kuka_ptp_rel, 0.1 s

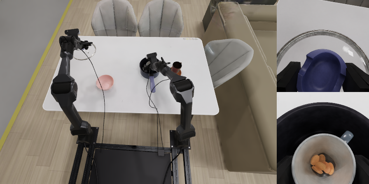R joints 21 119 -84 -2 19 2, 508 -105 79, 60 22 -77, 34 -94 0, 69. L joints 9 108 -108 1 55 -3, 507 359 265, 64 10 -76, 16 -99 0, 52. Camera -193 -46 955, 48 3 -88, 4 -100 -1

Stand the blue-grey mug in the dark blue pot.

R: PTP_REL {A1 0.08, A2 0.09, A3 -0.01, A4 -0.33, A5 0.20, A6 0.44}
R: GRIP(80.4)
L: PTP_REL {A1 -0.84, A2 0.89, A3 -1.15, A4 -0.10, A5 0.29, A6 0.01}
L: GRIP(11.1)
